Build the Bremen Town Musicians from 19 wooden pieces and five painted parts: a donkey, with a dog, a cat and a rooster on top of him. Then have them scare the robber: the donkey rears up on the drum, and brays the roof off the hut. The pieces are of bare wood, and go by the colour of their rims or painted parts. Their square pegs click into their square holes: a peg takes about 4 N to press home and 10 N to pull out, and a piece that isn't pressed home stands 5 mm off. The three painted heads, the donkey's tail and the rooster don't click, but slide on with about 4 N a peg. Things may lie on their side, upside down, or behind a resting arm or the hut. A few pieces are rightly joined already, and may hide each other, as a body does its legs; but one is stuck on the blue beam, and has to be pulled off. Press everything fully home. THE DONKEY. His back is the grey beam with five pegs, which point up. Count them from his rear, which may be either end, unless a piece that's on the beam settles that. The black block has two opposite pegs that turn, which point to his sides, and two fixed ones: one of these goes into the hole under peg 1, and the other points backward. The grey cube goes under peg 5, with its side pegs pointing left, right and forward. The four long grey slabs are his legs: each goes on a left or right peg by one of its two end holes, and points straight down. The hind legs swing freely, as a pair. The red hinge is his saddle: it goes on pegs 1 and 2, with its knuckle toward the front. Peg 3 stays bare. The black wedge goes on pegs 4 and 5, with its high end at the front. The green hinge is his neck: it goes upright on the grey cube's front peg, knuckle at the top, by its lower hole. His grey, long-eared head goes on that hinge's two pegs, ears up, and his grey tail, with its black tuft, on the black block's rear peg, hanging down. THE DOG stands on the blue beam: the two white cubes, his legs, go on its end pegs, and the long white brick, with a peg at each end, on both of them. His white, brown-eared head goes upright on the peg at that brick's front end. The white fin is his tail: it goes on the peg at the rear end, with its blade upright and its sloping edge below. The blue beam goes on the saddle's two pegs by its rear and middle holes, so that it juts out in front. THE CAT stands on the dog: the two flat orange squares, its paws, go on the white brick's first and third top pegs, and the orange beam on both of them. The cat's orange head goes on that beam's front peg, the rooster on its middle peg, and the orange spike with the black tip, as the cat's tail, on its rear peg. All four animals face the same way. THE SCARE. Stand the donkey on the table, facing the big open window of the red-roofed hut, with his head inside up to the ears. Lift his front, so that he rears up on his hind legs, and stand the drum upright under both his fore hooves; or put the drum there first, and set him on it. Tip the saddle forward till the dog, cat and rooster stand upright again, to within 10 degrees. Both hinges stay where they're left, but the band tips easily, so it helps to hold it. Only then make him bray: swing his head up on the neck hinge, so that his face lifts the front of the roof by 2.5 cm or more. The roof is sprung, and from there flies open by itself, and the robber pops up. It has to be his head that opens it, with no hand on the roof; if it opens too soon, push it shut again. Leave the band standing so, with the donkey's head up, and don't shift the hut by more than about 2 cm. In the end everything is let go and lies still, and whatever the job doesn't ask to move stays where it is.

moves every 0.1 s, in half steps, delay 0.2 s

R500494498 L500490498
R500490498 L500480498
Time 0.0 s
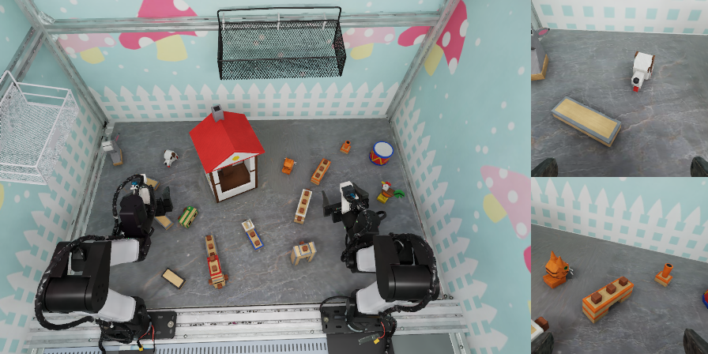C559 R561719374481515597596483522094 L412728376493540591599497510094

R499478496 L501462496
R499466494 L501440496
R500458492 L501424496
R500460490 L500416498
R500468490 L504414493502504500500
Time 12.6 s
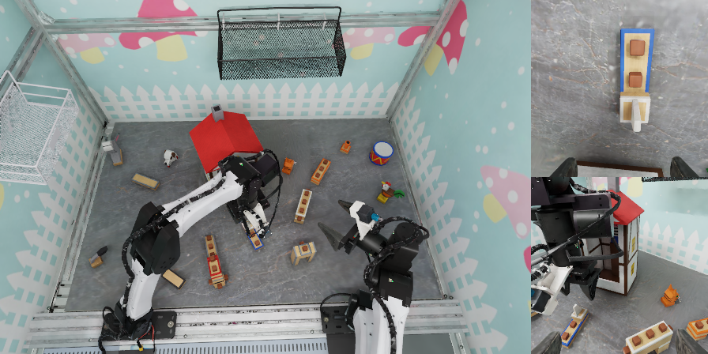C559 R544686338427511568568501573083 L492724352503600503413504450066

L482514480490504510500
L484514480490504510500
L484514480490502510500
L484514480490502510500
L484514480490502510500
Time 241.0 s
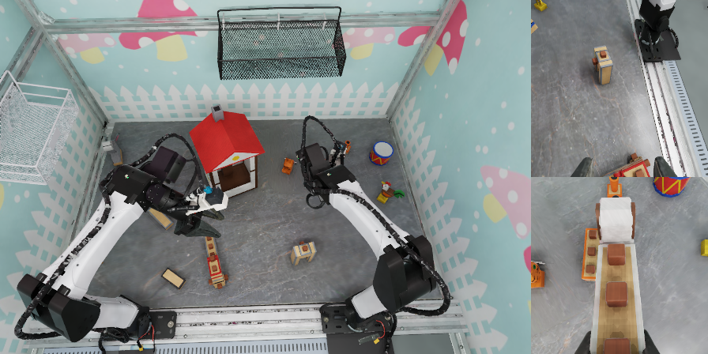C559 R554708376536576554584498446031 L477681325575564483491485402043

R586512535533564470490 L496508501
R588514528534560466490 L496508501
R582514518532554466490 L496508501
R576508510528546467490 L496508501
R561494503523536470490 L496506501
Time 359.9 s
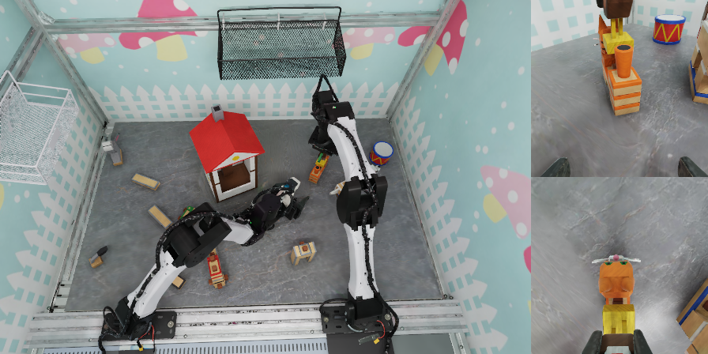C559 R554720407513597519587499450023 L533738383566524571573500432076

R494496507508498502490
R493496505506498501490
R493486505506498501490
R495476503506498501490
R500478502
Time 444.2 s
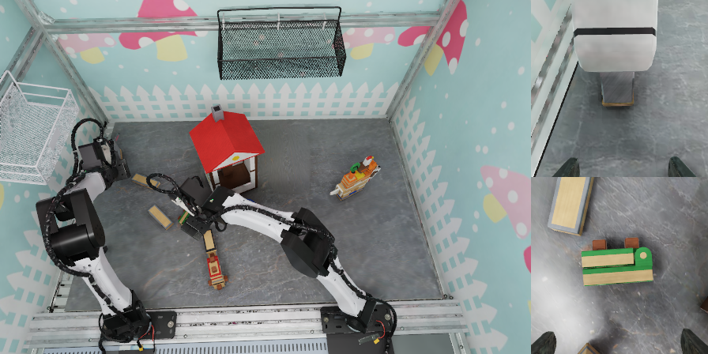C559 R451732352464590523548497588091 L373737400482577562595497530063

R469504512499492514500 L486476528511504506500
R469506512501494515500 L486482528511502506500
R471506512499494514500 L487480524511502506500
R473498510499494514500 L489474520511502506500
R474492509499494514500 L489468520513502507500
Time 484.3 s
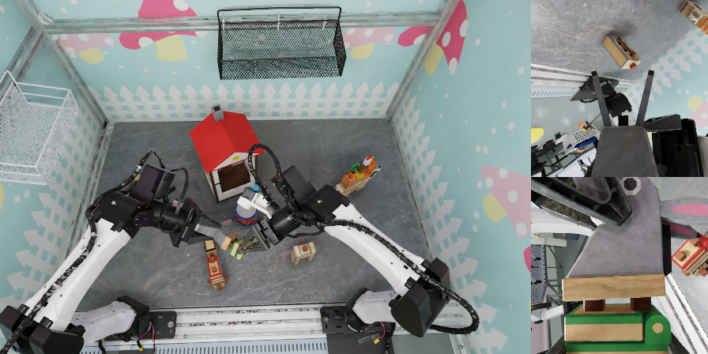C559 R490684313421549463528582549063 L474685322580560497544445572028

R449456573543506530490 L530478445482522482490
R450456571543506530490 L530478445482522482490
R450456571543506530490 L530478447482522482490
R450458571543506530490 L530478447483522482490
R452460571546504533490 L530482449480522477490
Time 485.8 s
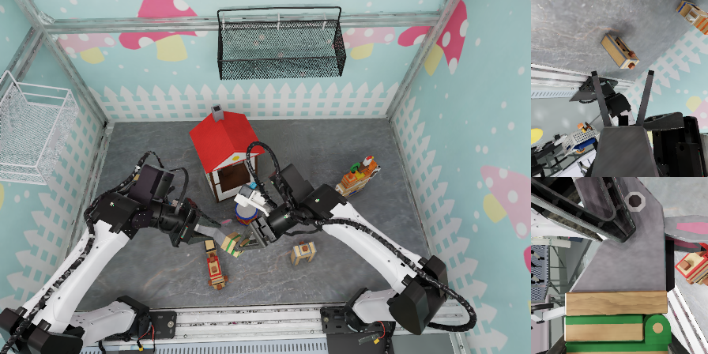C559 R488683314420546463524583550063 L474684322580560499543445571028

R484484527518502510490 L513504480491510494490
R489488520515502507490 L507508487493506496490
R493490515511502505490 L504510493494504499490
R496492509507500504490 L503512497496502501490
R497494503506500501490 L500514500495500503490
R500496500502500500490 L497516505497498503490
R503498495498498498490 L494518509499496506490
R508498493 L491520512500494508490
R508498493 L494520511500496508490
R508498493 L494520509500496508490
R506498493 L494520509500496508490
R506498493 L494518509500496508490
R508498493 L494518511500496508490
R507498495 L494518511500496508490
R507498495 L494518509500496508490
R506498493 L494518509500496508490
R506498493 L494518509500496508490
R506498493 L494518509500496508490
R506498493 L494518509500496508490
R506498493 L494518509500496508490
R506498493 L494518509500496508490
R507498495 L494518509501494506490
R505496495 L492516508501494506490
R506496493 L492514507501496506490
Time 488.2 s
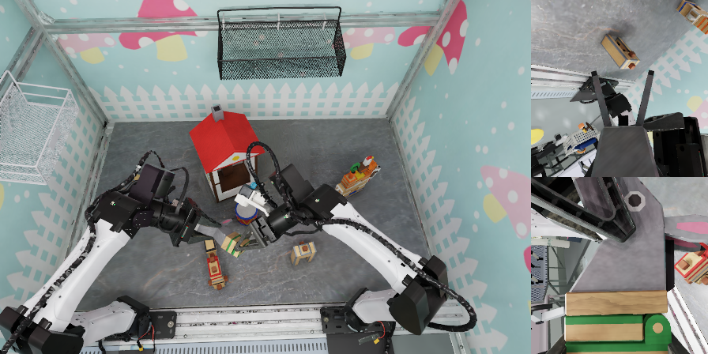C559 R488683314420547463525583550063 L474684323580561498544445571028

R506496491 L492516507499496506490
R506496493 L493516505499496506490
R506494493 L493514505499496506490
R506494491 L493514505499496506490
R506494491 L493514505499496506490
R504494491 L493514505499496506490
R504494491 L493514505499496506490
R506494491 L493514505499496506490
R506494491 L493514505499496506490
R506494491 L495512503499496506490
R504494491 L495512503499496506490
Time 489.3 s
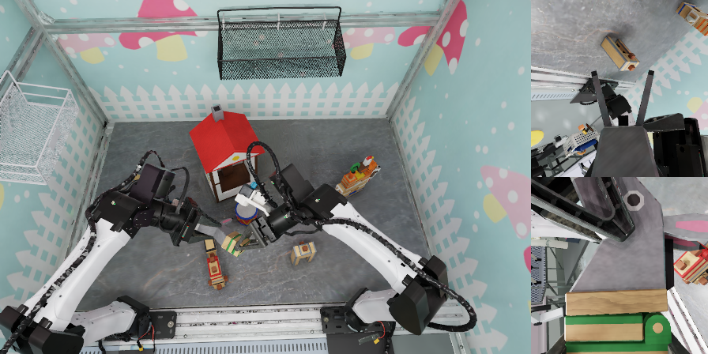C559 R488684315420548464526582550063 L474685323579561499544444571028

R505494489496496501517 L493512503499496504490
R505492489494496501517 L493512503
R505492489494496501515 L494512501
R504492491 L498504498
R504490491 L501500496
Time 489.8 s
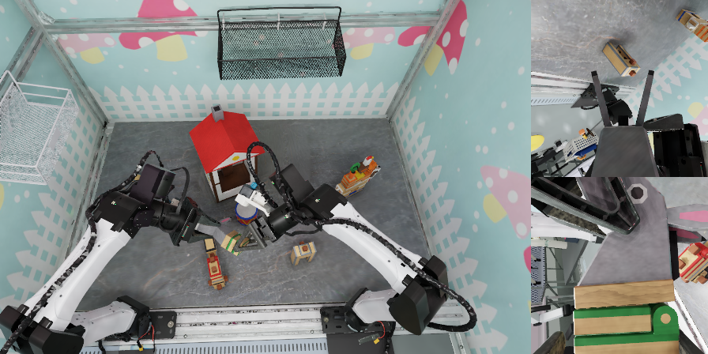C559 R488684314420548464527582550078 L473686324578563501544445571028

R502490490 L501500496
R510486494 L501500496
R519480498 L501500496
R532472505 L501500496
R541464511497496505500 L503498495
R546460516498496500500 L494502499500500500490
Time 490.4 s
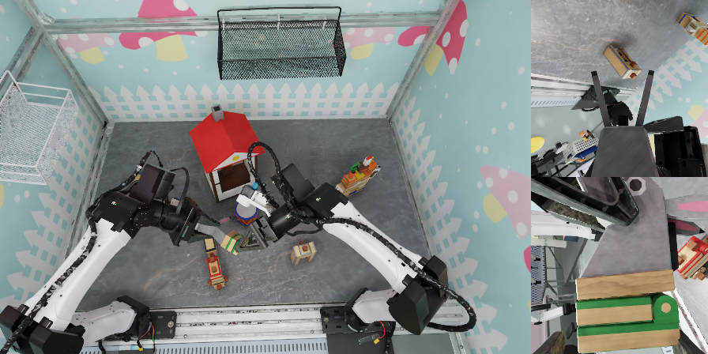C559 R491683315421549464528582550078 L473687324577564501544446571028

R546460516495494493500 L487504503504498501490
R518472518496494479500 L462516514513494507490
R497490516495496466500 L442526522521492515490
R493504503495498468500 L452516514520496513490
R480518498494500462500 L448514513523498515490
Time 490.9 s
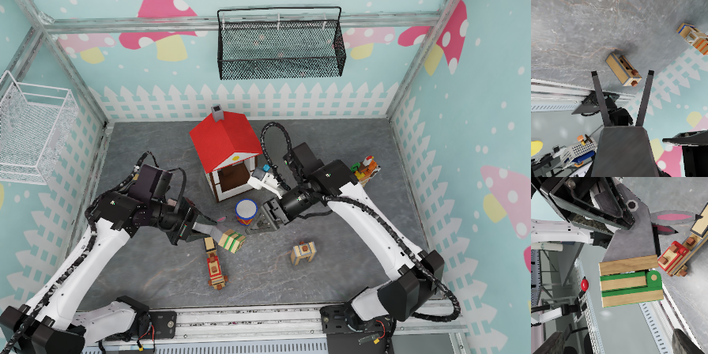C559 R495677323422553467533580551078 L469689326575566505543446573028

R470524497495504456500 L440520511525500518490
R471518502496504464500 L447520507521500517490
R463528502498508461494 L441520506522500521490
R459534501500512455494 L437520507523500524490
R461526500500510461500 L444518504520500519490
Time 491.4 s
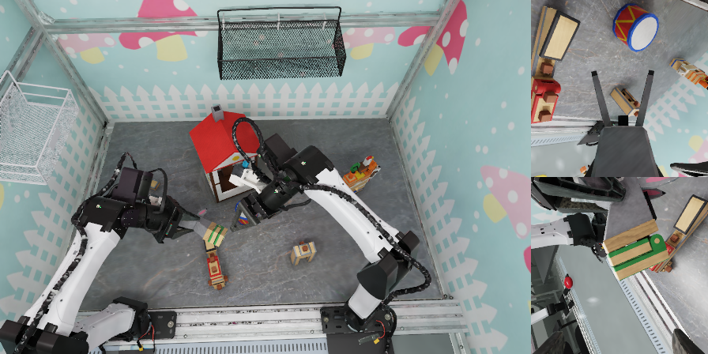C559 R488679325435568467547571553077 L457694332567572518543442569028

R456538496500512461500 L438520505520500523490
R457548499503518458500 L436520504521502527490
R461542500504516462500 L442516502519502525490
R456550494506518462494 L438516501519502527490
R460556497507520460494 L435516498518504529490
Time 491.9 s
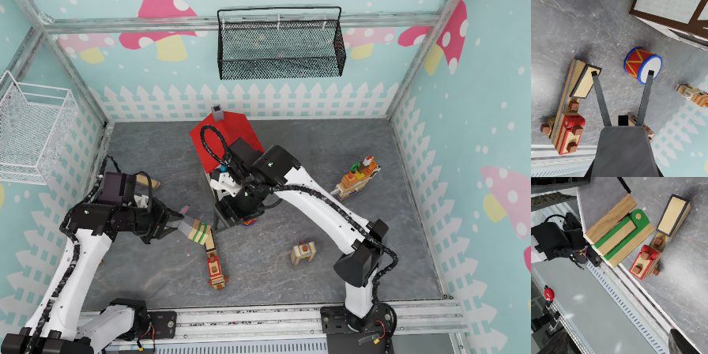C559 R477686326450582472564556553073 L445699335556578530548441565028

R463552500508520465500 L439514499517502526490
R463562500510522465500 L437514497514504528490
R469572501511524461500 L438512495514504530490
R475562503510522465500 L444510496512504527490
R477570509512524466495 L442510491512504529490
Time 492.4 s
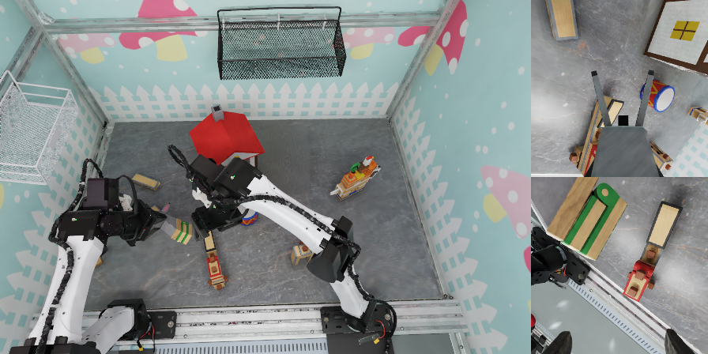C559 R467696325466592481578539550068 L432702336542582539554443562028

R487576512514526464495 L440508493512504531490
R495568511513524468500 L446506492510504529490
R500574516513524468500 L446504492508504528490
R505574522513522470500 L448502493508506528490
R507572526515522470500 L448502493509504526490
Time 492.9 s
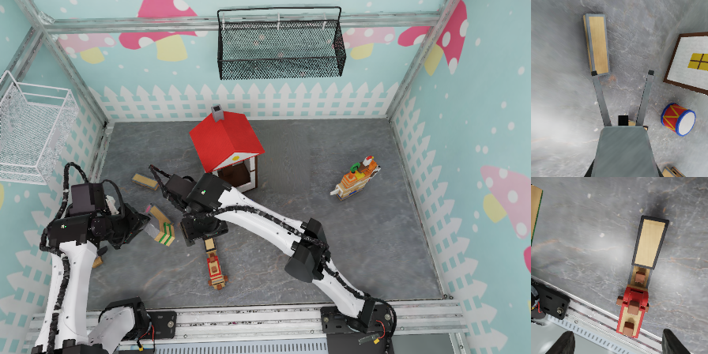C559 R461711327482598491589520542064 L420704336527586544561449560028

R506552520511516478500 L464500494505506522490
R507542514510514484500 L474498496506506518490
R510534508507510487500 L478496497507506516490
R511534506506508489500 L478496499507504516490
R513534505505508489500 L480494500505504513490
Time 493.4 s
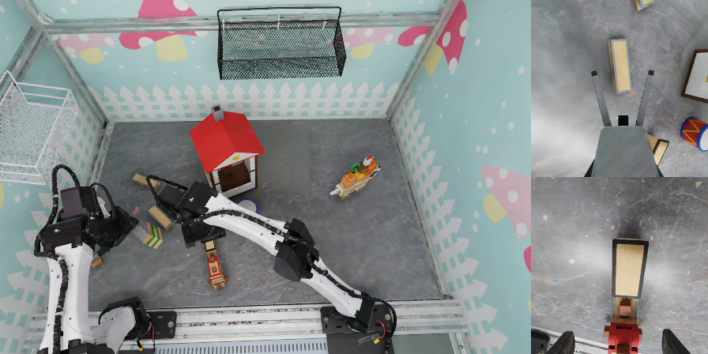C559 R461723331495600498594505533064 L412706335517587545567456560028

R511530505503506488500 L483492502506506511490
R509524504504506491500 L483492502506504511490
R510522502502504490500 L487492501506506510490
R510526500502504490500 L493492503507506508490
R511530498500502490500 L495492503507504508490
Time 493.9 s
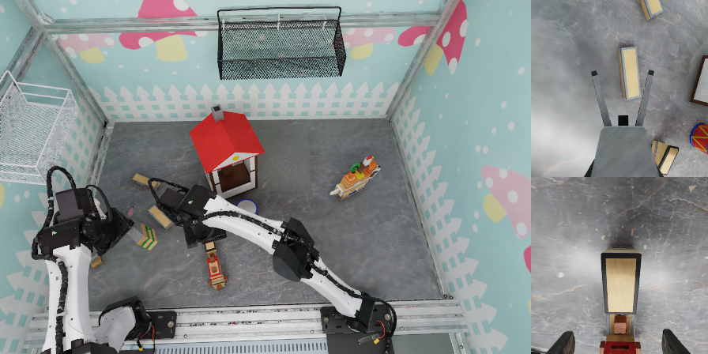C559 R462727332497600500595503530064 L409706334513588546568459560028

R513534497500502490500 L499492504505504505490
R511528496500502492500 L499492504505504505490
R511522496500502492500 L499492504505504505490
R509510498499502494500 L499492504505504505490
R509508498499502494500 L501492504505504503490
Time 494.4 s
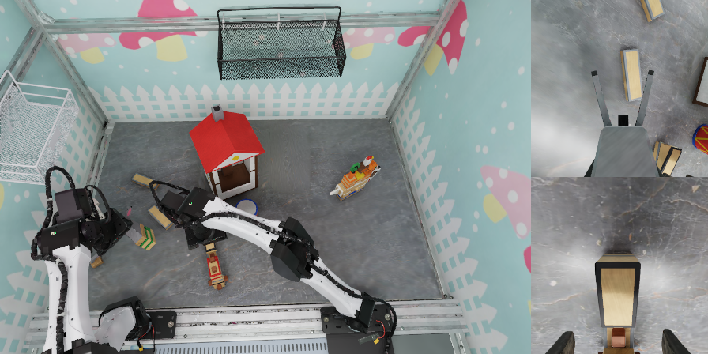C559 R462730333499600500595501530064 L408706334512588546569460560028

R511508496499502494500 L501492504505504503490
R511508496499502494500 L501492504505506503490
R511508496500502492500 L501492504505506503490
R511506496500502492500 L501492504505506503490
R513506497500502492500 L501492504505504503490
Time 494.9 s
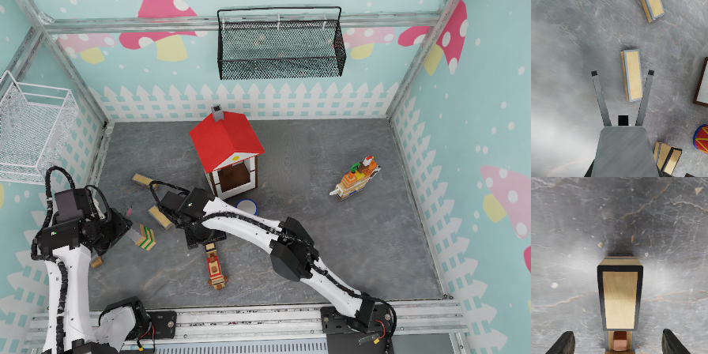C559 R461731333498600501595502530064 L408706334511588546569460560028

R511506496500502492500 L501492504505504503490
R511506496500502492500 L501492504505504503490
R513506497500502492500 L501492504505504503490
R511506496500502492500 L502492502505504503490
R511506496500502492500 L502492502505504503490
R511506496500502492500 L502492502505504503490
R511506496500502492500 L502494502
R511506496500502492500 L501494504
R509506496499502494500 L501494504
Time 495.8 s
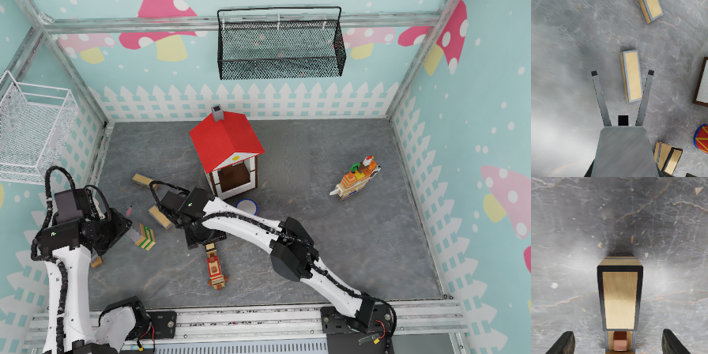C559 R461731333498600501595502530064 L408706334511588546570460559028

R509504496 L502494502
R505500495 L502494502
R505500497 L502494502
R503500497 L502494502
R503500497 L502494502
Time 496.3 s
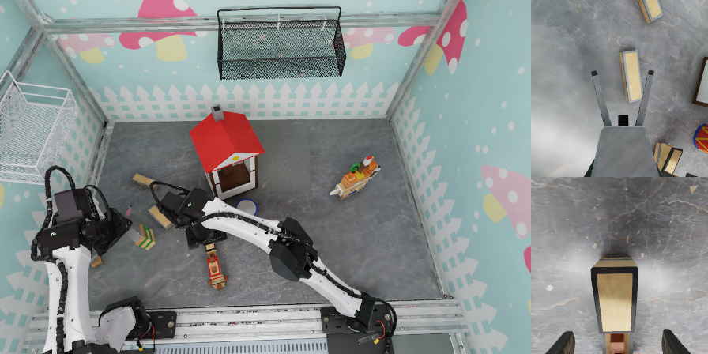C559 R462731333500600501596500529064 L408706334511588547570460559028

R503500497 L502496502
R503500497 L502496502
R503500497
R503500497
hold
R497508495500500502500
R493516492497502505500
R493528492497502505500
R491530496498502508500
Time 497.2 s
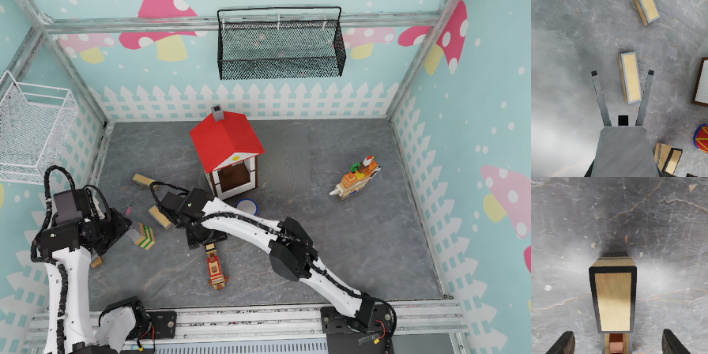C559 R463732333501600501596499528064 L408705334511587548571460558028

R486512497500500510500
R484506499499500512500
R484500500501500513500
R488498497500500510500
R490496498500500508500
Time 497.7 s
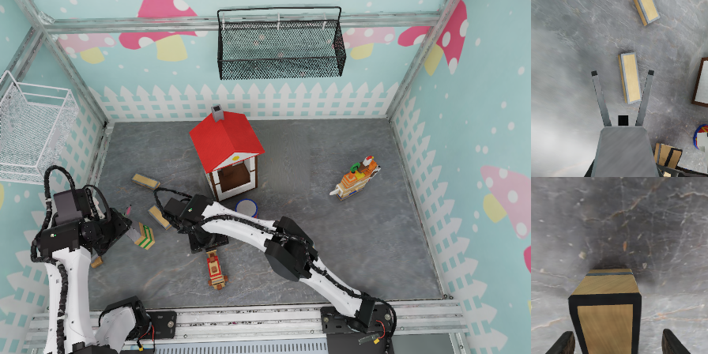C559 R463740332502600500596498528064 L408705334511587548571460558028

R488494497498500508500
R493498496499500506500
R495504495
R497504493
R497502497
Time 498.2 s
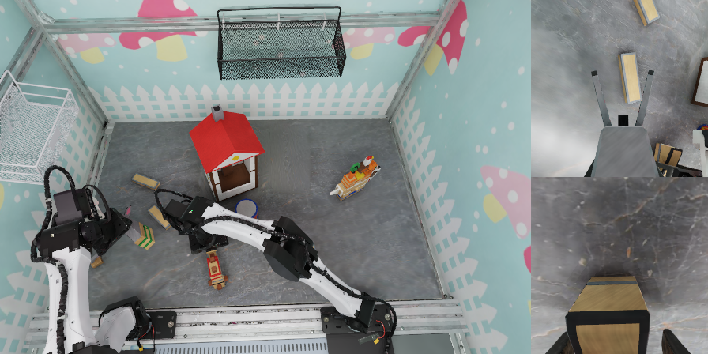C559 R463742332501600500596499527064 L408705334511587548571460558028

R498496500502500502500
R496494501
R498494500
R498494500
R498494500
R498494500
R498494500
R498494500
R498494500
R498494500
R498494500
R498494500
R498494500
R498494500
R498494500
R498494500
R500494500
R500494500
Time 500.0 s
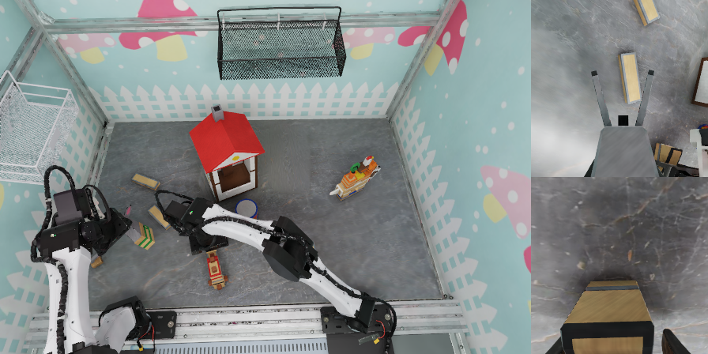C559 R463743332501600500596499527064 L408705334511587548571460558028

R500494500
R500494500
R500494500
R500494500
R500494500
R500494500
R500494500
R500494500
R500492500
R500490502
R500490502
R498490502
R498492502
R498492502
R498492502
R500492502
R500492502
R500492502
R498492502
R498492502
R498492502
R498492502
R498490502
R498490502
R498490502
R498490502
R498490502
R498492502
R498496502
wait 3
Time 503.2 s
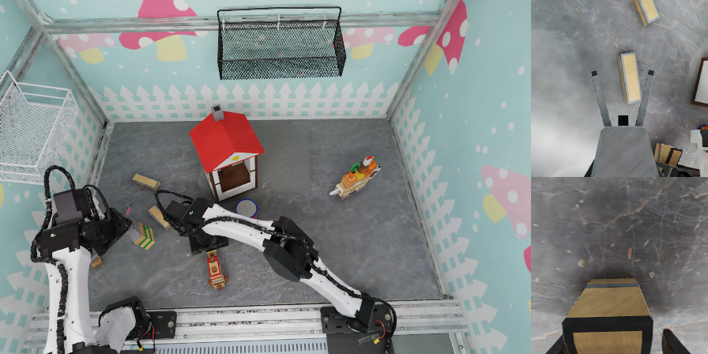C559 R462743332501600500596499527064 L408705334511587548571460558028

R500498500500500500460
R500498500500500500460
R500498500500500500460
R500498502500500500469
R500498502500500500469
R500498502500500502469
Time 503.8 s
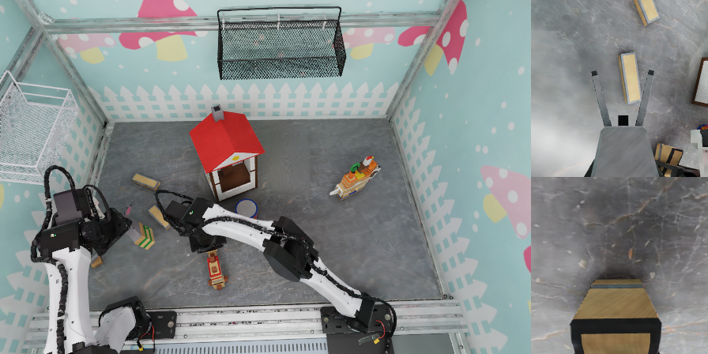C559 R462743332500600500596499527031 L408705334511587548571460558028

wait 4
R500490500
R500480500
R500462500
R498446502
R523426497498496500490
R551418491497494495490
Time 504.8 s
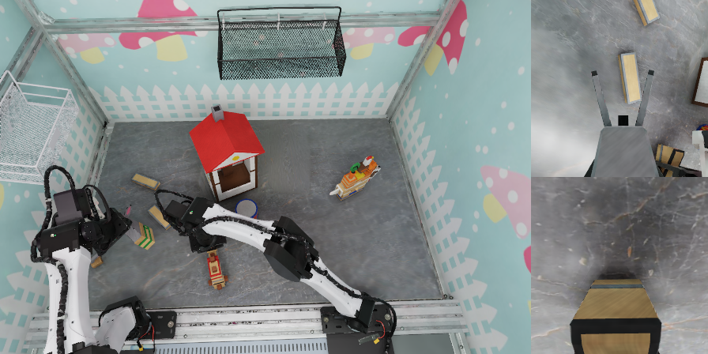C559 R462740332500600501596500527031 L408705334511587548571460558028

R581426487496494491490
R594438484496492491490
R597456488498492491490
R592468493499494494490
R587472496501494496490
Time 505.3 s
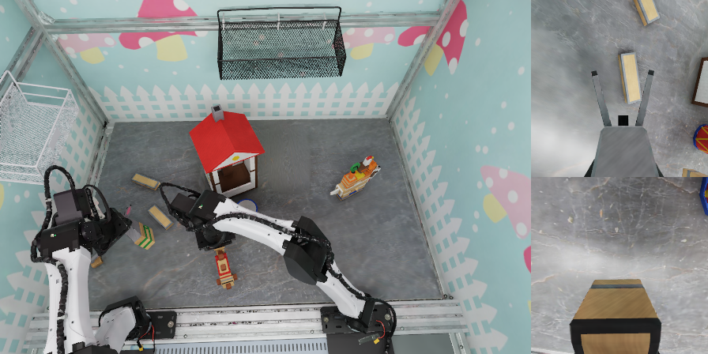C559 R472727329501600500595499530031 L408705334511587548571460558028

R579470497502494498490
R576468498504494499490
R576468498506494501490
R579472497506496501490
R580476497508496502490
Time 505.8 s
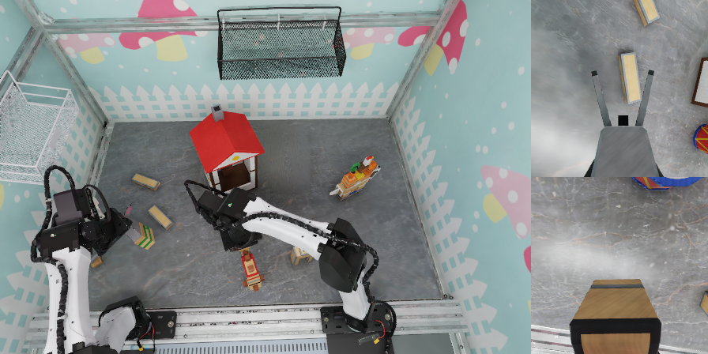C559 R490719327502600501595497531031 L408705334511587548571460558028

R580476497510498502490
R579478497510498500490
R577480494510498500490
R579482495512500501490
R581486493512500501490
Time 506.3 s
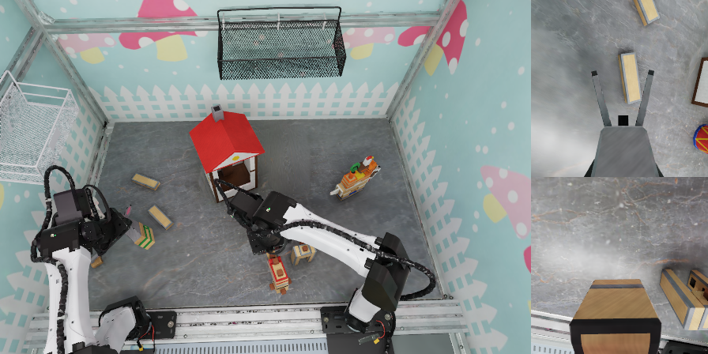C559 R507712323499600507595498531031 L408705334511587548571460558028

R581488493514502501490
R575492494514502501490
R566496496512502501490
R553500499511502498490
R540510503509502498490
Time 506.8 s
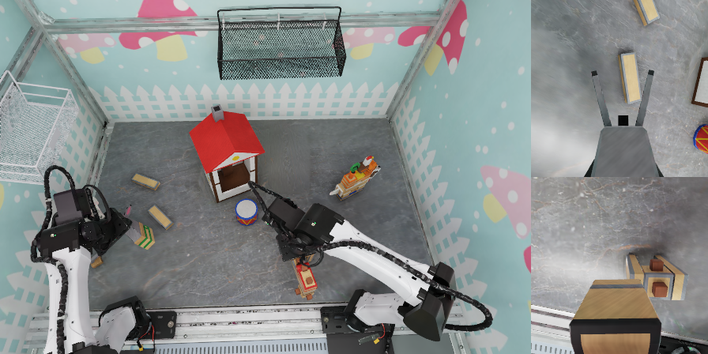C559 R525707319494598517596501528031 L408705334511587548571460558028

R530520503507502495490
R523524505505502497490
R516520510
R510516512506500499490
R503512513
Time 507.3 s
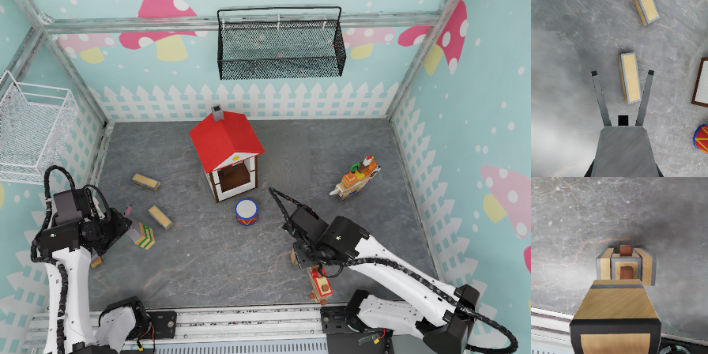C559 R533709317494597521597500526031 L408705334511587548571460558028

R499516514
R495518515
R493522515
R493516515
R493510515
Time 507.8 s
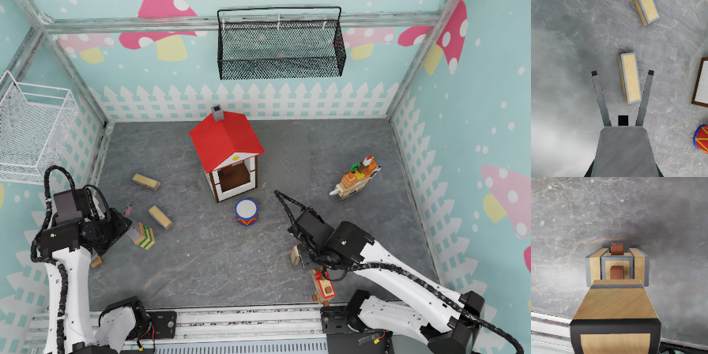C559 R535711317493597523597500526031 L408705334511587548571460558028

R493506515
R493504515
R495506513
R495506513
R495506513
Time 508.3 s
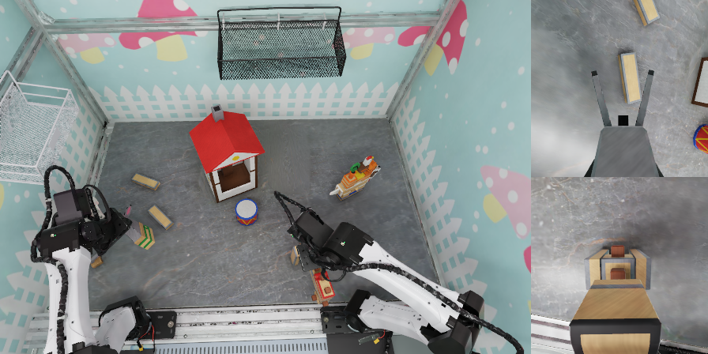C559 R535712317493597523597501526031 L408705334511587548571460558028

R495504513
R495504513
R495506511
R494506511
R496506509
R496506509
R496506509
R496506509
R496506509
R496506509
R496504507
R497500505
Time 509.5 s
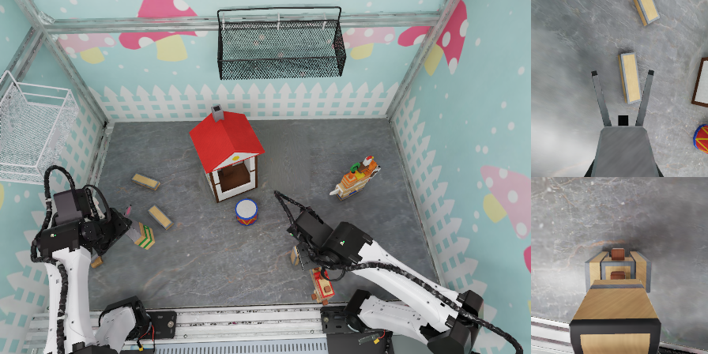C559 R535712318494597524597500526031 L408705334511587548571460558028

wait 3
R496506501498500500490
R494512499496500501490
R494516499
R496518499495502503490
R497520497493500503490
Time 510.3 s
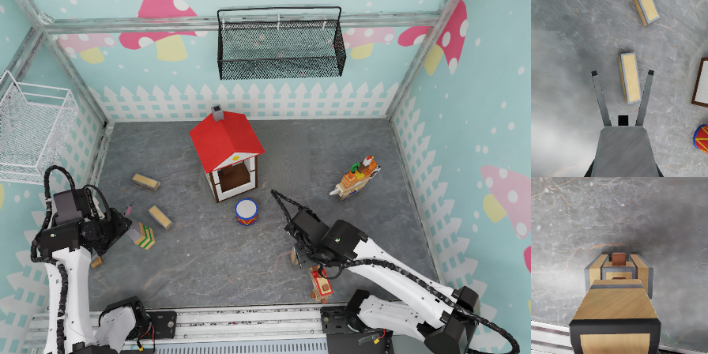C559 R534714319495597524597499526031 L408705334511587548571460558028

R495518497495500503490
R493516494497498505490
R493512492
R495508493
R497502495499500504490
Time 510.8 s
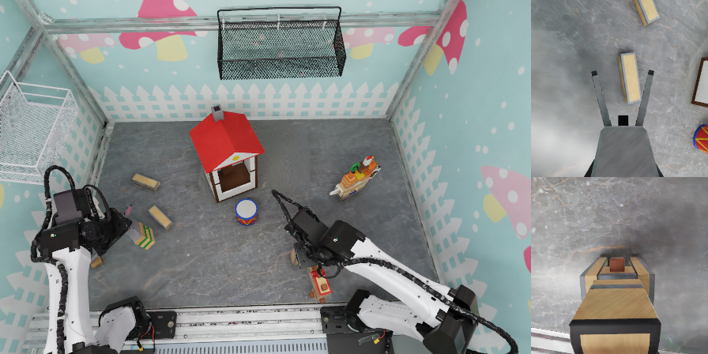C559 R534717320495597523597499525031 L408705334511587548571460558028

R499500496
R501500496
R501500494
R501500494
R499500494
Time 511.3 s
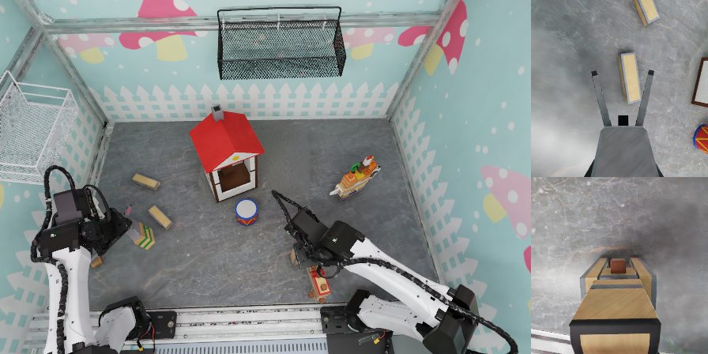C559 R534717320494597523597500525031 L408705334511587548571460558028

R499502494
R499502494
R499502494
R499500494
R499500494
R499500494
R499500494
R499500494
R499502494
R499502494
R499502494
R499500496
R499500496
hold
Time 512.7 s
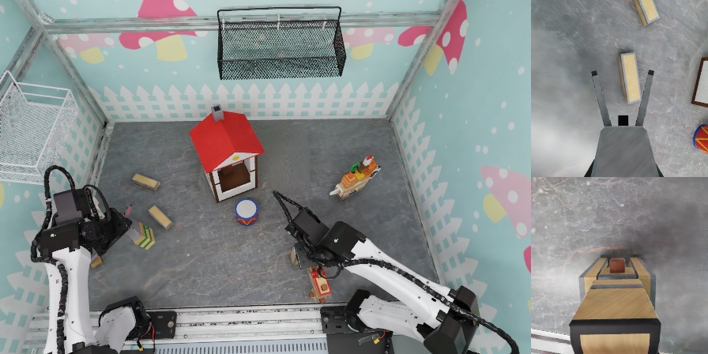C559 R534717320494597523597500525031 L408705334511587548571460558028

hold
hold
R499504496
R501508494496500499490
R501506494
R498504498
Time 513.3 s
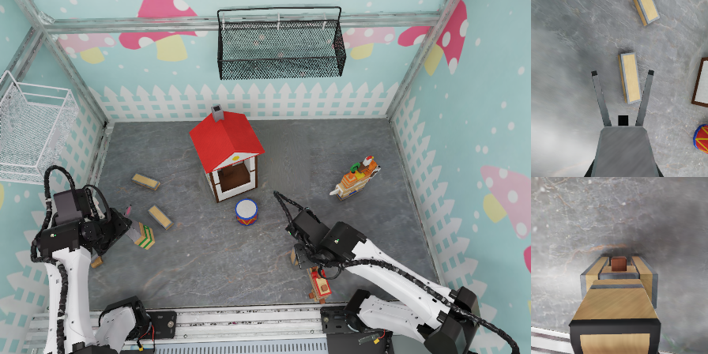C559 R534717319493597523597501525031 L408705334511587548571460558028

hold
hold
R500500500
R502500502
hold
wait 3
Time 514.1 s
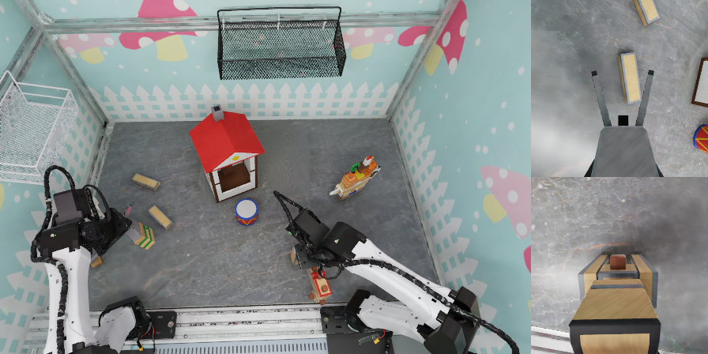C559 R534718319493597522597501525031 L408705334511587548571460558028

R500506500498500498490
R500512500495500495490
R500514500495500495490
R500512500495500495490
R500508500
R500506500
R500504500
